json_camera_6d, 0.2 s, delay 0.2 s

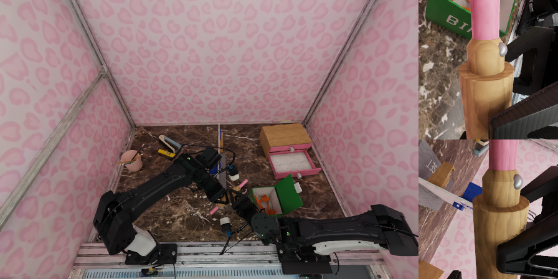R 98 213 696, -49 -50 72, -45 -55 -70, 47. L 58 230 694, 59 68 44, 33 30 -90, 27. Camera 873, -2 -64 -77
{"right": {"position": [0.098, 0.213, 0.696], "rotation": [-0.744, 0.666, -0.045, -0.454, -0.554, -0.698], "gripper": 0.047}, "left": {"position": [0.058, 0.230, 0.694], "rotation": [0.737, -0.675, 0.046, 0.326, 0.296, -0.898], "gripper": 0.027}}

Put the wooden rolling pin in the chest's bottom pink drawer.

{"right": {"position": [0.093, 0.212, 0.696], "rotation": [-0.742, 0.667, -0.068, -0.439, -0.559, -0.703], "gripper": 0.048}, "left": {"position": [0.059, 0.230, 0.694], "rotation": [0.736, -0.676, 0.047, 0.327, 0.294, -0.898], "gripper": 0.017}}
